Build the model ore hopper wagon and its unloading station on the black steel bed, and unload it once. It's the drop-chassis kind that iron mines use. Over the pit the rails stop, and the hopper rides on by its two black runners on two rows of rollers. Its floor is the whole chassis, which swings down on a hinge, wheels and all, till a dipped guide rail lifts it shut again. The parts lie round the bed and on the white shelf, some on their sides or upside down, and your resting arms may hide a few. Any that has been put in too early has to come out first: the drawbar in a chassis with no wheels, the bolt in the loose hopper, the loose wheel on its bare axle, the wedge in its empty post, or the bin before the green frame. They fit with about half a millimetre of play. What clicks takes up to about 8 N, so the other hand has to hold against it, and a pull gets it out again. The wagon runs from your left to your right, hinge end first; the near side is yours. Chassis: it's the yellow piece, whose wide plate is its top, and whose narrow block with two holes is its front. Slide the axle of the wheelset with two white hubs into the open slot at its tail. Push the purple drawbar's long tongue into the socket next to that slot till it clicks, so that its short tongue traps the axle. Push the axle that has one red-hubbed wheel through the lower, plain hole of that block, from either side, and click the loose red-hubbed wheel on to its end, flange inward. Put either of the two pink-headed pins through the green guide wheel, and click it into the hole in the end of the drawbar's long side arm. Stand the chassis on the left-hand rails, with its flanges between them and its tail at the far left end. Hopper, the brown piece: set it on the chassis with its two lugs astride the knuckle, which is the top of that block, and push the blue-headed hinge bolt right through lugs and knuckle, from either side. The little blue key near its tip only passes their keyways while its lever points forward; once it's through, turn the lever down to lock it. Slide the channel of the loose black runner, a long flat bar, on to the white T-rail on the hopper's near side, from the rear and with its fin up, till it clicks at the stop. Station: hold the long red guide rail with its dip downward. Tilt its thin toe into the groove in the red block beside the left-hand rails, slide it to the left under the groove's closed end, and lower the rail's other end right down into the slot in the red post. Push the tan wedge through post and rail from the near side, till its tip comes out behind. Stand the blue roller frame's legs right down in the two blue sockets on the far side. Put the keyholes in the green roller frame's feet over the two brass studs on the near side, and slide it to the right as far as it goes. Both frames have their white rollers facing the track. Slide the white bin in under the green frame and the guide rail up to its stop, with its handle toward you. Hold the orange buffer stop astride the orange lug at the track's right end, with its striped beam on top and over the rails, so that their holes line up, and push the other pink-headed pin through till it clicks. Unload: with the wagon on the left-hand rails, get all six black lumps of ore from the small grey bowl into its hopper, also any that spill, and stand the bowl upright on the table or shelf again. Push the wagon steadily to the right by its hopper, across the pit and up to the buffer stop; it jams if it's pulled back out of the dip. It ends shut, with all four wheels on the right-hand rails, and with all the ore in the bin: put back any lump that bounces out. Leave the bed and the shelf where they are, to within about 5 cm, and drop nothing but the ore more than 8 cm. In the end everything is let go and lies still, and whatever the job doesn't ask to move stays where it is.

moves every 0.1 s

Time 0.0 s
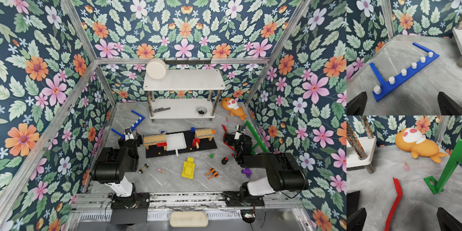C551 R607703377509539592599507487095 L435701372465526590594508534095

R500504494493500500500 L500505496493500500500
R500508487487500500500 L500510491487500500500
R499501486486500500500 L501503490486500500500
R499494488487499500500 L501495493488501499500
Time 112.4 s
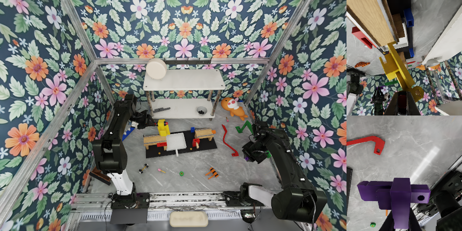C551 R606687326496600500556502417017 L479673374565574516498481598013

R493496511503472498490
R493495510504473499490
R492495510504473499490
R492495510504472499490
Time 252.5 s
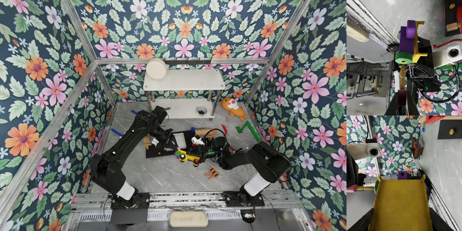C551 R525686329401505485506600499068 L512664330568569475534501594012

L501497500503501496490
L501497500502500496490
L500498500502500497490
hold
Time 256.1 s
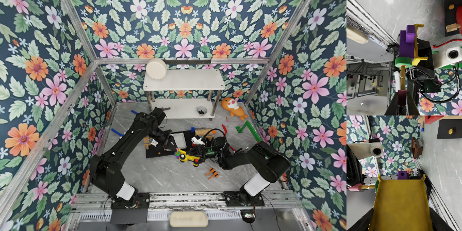C551 R525686329401506485506600498068 L511666330569568475534499594012

L502504500
L501501501
hold
L501498501
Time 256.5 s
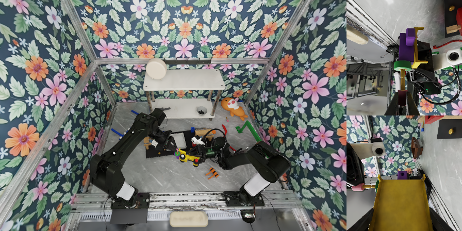C551 R525686329401506485506600498068 L511668330569568475534499594012

hold
hold
hold
hold
hold
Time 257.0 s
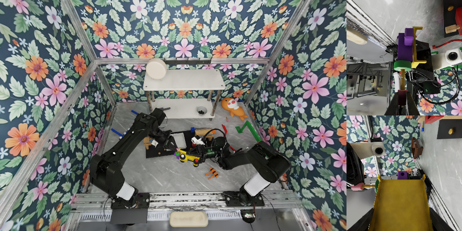C551 R525686329401506485506600498068 L511667331570567476534499594012

hold
hold
L501500498
L501501498
L501501498
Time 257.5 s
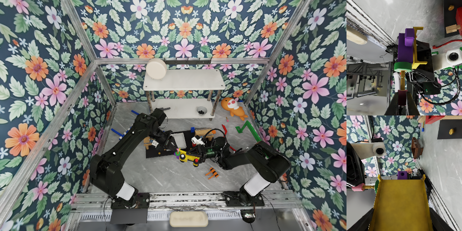C551 R525686329401505485506600499068 L512668331570567476534499594012

hold
L500500499
L500501499
L500502499
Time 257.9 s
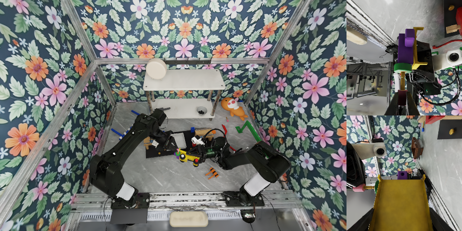C551 R525686329401505485506600499068 L512668330570567476534498594012

L500503499
L500503500
L500503500
L499504500
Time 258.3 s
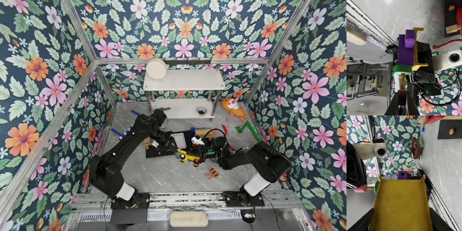C551 R525686329401505485506600499068 L512669330570567476534498594012

L499505500
L499505500
L499505500
L499505500
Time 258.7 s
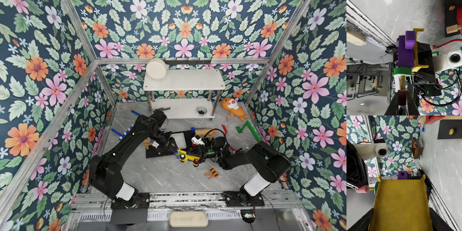C551 R525686329401505485506600499068 L512669330570567476534497594012

L499505501
L499504501
L499504501
L499504501
L499504501
L499504500
L499503500
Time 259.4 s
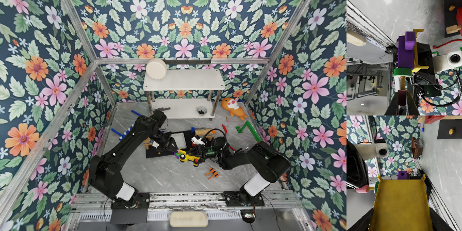C551 R525686329401506485506600498068 L512670330570567476534497594012

L499503500
L499502500
L499502500
hold
L500502499
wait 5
L498505502
L496507503498499501490
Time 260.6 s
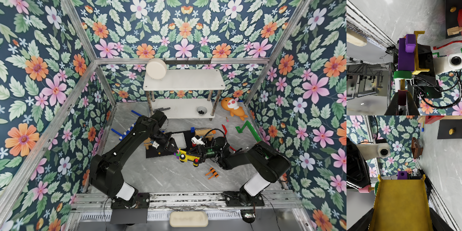C551 R525686329401506485506600498068 L512671330570567475534499594012

L496508503498500501490
L496509503497500501490
L495510503
L494511502497500501490
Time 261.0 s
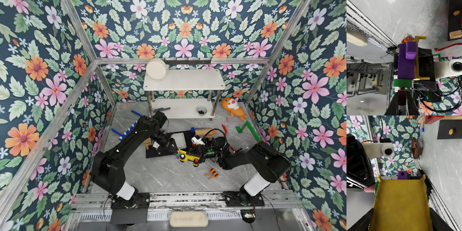C551 R525686329401506485506600498068 L513673331570566473535502594012

L494512502
L493514502497500502490
R500498499 L493516502497500503490
R500497499 L493518501497500503490
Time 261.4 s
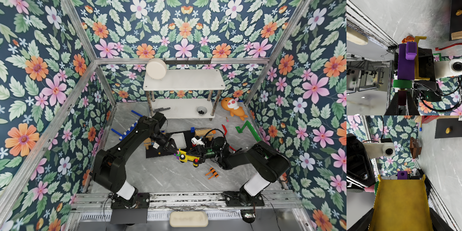C551 R525687329401507485508600496068 L512675331572563471535503594012

R499495500503500502490 L492519501497500504490
R500494500503500502490 L492521501496500504490
R499493501504500503490 L493523502497501505490
R499492501505500503490 L494525502498501505490
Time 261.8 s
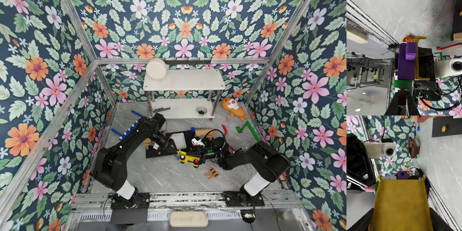C551 R525689328401508485509599493068 L512677331573560469535505593012

R499490501506500503490 L495526502500501506490
R499488501506500504490 L497527502501501506490
R499488501507500504490 L496528499500500507490
R498487501507499504490 L494530498499500508490
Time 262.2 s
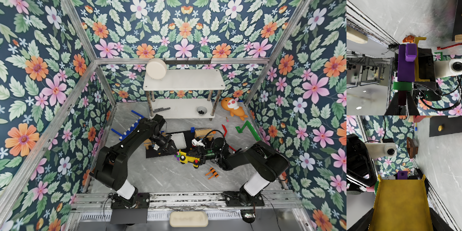C551 R526690328401509485510599491068 L513679331575559468536505593012

R498486502507499505490 L493528499499500509490
R497484503508499505490 L493525499500500510490
R497483503509499506490 L494516500502500510490
R497483503509499506490 L495509500504500510490
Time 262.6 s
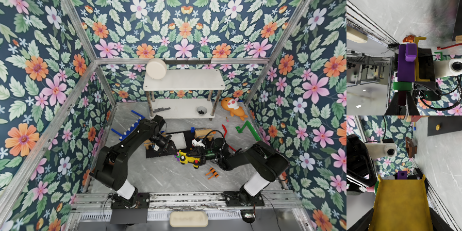C551 R526691328402509485511599491068 L513680331575558468535505593012

R497483503509499505490 L496501500507499510490
R497484503508499505490 L496494500508499510490
R498486503507500505490 L498489500509499509490
R499490502505501503490 L500487500509499508490
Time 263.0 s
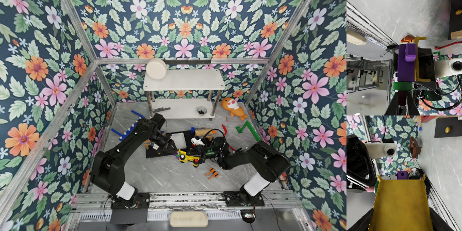C551 R525687329401506484507600497068 L512675330573563473534500594012

R500495500502501502490 L500493500506500507490
L499498501504500505490
R500503500 L499502502502500504490
R500505500 L499504502502499504490
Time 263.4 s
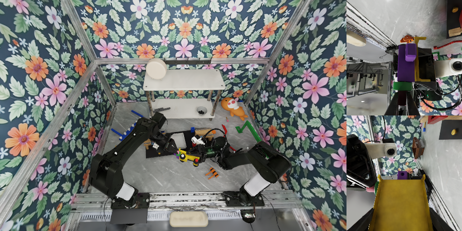C551 R525685329401505484505600500068 L512673330572565475534498594012

R500505500 L499504502502499504490
R500505500 L499504502502500504490
R500505500 L499504502502500504490
R500505500 L499504502502500504490
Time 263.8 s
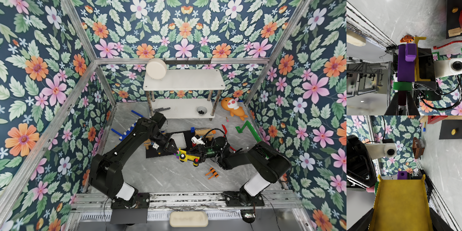C551 R525685329401505485505600499068 L512673330572565475534498594012

R500505500 L499504501502500504490
R501505500 L499504501502500503490
R501504500 L500504501502500503490
R501504499 L500504501502500503490
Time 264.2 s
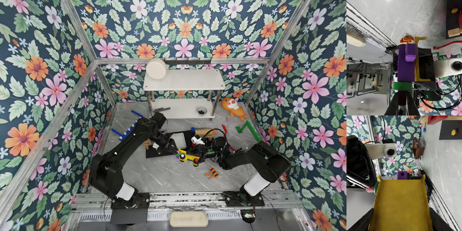C551 R525685329401505485505600499068 L512673330572565476534498594012

R501504499 L499504501502500504490
R501504499 L497505496500501505515
R501504499 L494505491498502505515
R501504499 L485498489496503506513
R501505498 L476490488494503506500
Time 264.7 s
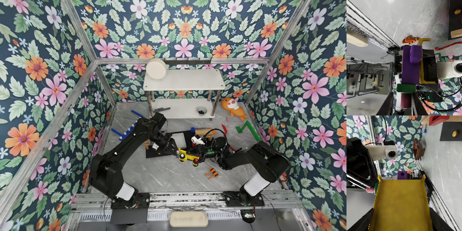C551 R525685329401504485504600501068 L511673329570566473535500594026

R502505499 L478487495496502505500
R502507500496500497490 L483488501499501503500
R502512500494500495490 L492487505503501500500
R502514499492500495490 L497484509506501497500
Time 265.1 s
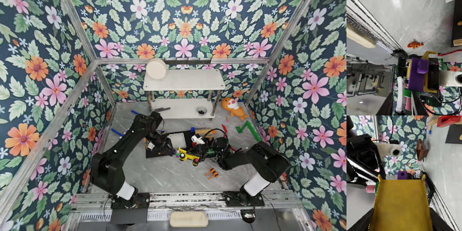C551 R524683329401501485501600505068 L506673328566569471535506593026

R502514498492500495490 L499483511506500496500
R501513498492500495490 L500484512506500496500
R501513498493500495490 L500484512506499496500
R501512498494500495490 L501484512507499496500
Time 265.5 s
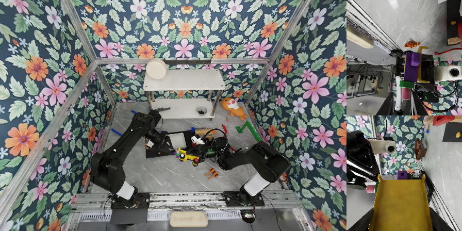C551 R525684329401503485503600502068 L505671331567569473534504594026

R501508499495500497490 L501485509506500496500
R501505499497500498490 L502486507506500496500
R501502499 L502487506505501496500
L502487506505501496500
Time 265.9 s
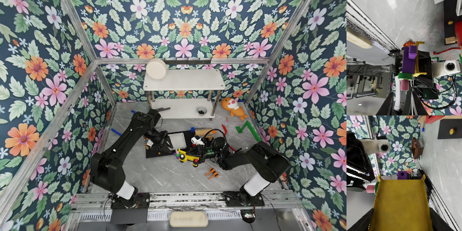C551 R525686328401505485506600498068 L505671332567569474534503594026

L502487505505500496500
L502487505504500496500
R500498500 L502489504504500496500
L502491502503500497500
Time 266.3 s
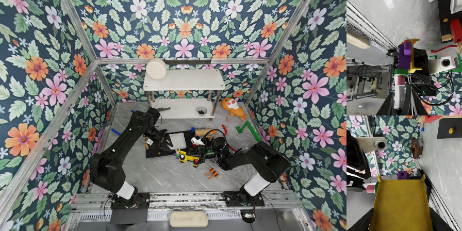C551 R525686328401506485506600498068 L505669333568569476534500594026

L502494500
L502495499
L502495499
L502496499
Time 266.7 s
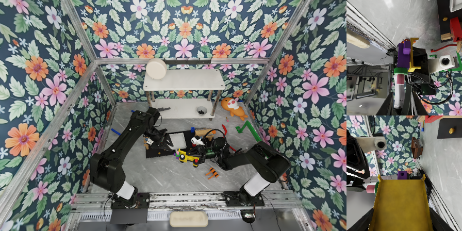C551 R525686328401506485506600498068 L505668333569569476534499594026

L501497499
L501497499
hold
hold
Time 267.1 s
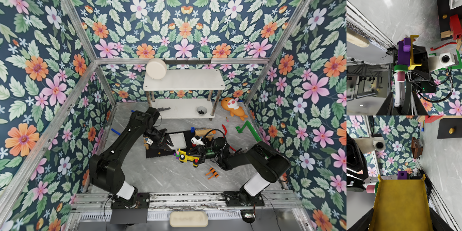C551 R525686328401506485506600498068 L505667333569568477534498594026

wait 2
L494503505507503500500
L487505509513506500500
L481507512519508501500
L476510513522509503500
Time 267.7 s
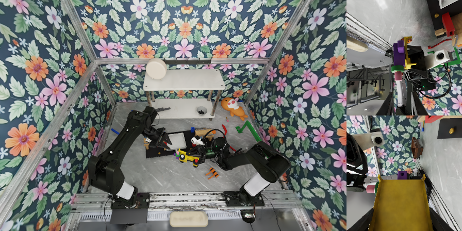C551 R525686328401505485506600498068 L503666335570569482537486592026

L474513511524511505500
L473517510523512507500
R501506500500500498490 L472519510523512509500
R501512500499500496490 L471520511523512509500
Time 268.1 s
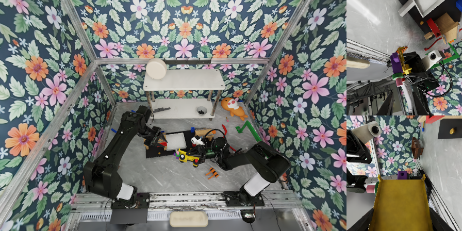C551 R525686328401505485506600499068 L496667338568573492545467583026

R493516507504500493490 L470519511523512510500
R486519514508499490490 L470518511523513511500
R477513523514498490490 L470518511522513512500
R471507527519497492490 L470518511522514513500
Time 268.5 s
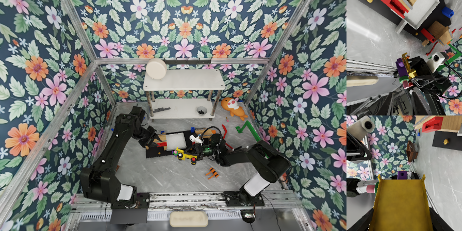C551 R521687333402512486510599511068 L489669341563578502555454569026

R469507526521496492490 L469518510521514513500
R469512525520495491490 L468518510521514514500
R469513525520495491490 L467517509521514515500
R469510526521495492490 L467517509521515516500
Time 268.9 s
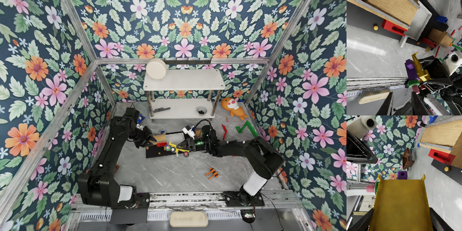C551 R511686342403519486513593535068 L481671343556582511567447552026

R468508525522495492490 L467516509520515517500
R468507525522494492490 L466516509519515518500
R468507523522493492490 L466516508518515519500
R469508522522493493490 L465515508518515519500
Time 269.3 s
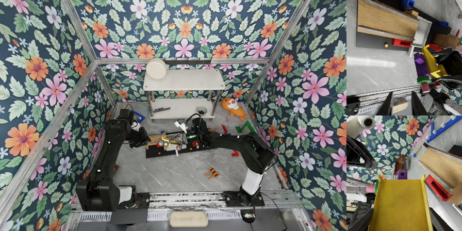C551 R501684351404526487514580558068 L473672344548585520579448533026

R471510518522492493490 L464515507517515520500
R471511515521491493490 L464514507517515521500
R473512511521489492490 L464514506516516522500
R474512508521489492490 L464513506515516523500
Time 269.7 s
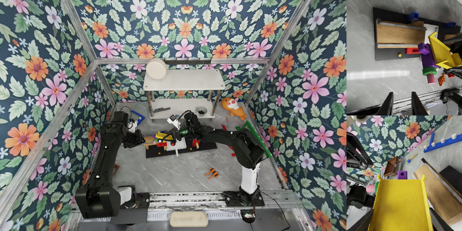C551 R492684357406532487511563577068 L465674344538588528589457515026

R476514505521488492490 L463513505514516523500
R477516502520487492490 L462513505513515524500
R478517501519487492490 L462512504512515524500
R479517501519487491490 L462511503512515525500
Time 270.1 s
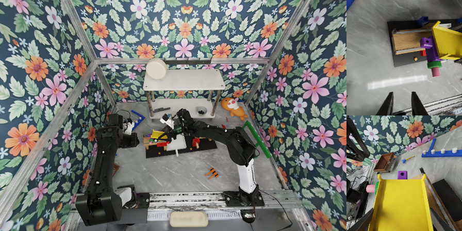C551 R485685360409539486505543590068 L456675343527590535596472498026

R479517500519487491490 L462510503511515526500
R479517500520487491490 L461510502509515526500
R480517500519487491490 L470509503506511521500
R480519500519487491490 L478508504504507515500
